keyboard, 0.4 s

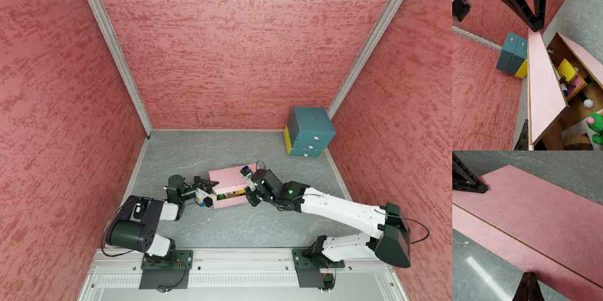R 100 700 361, -44 75 49, 74 -1 67, 0. L -32 722 403, 90 11 41, 9 90 -43, 2. Camera 869, 1 77 64, 100 -2 0

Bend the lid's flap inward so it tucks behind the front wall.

R> f1 L> x2
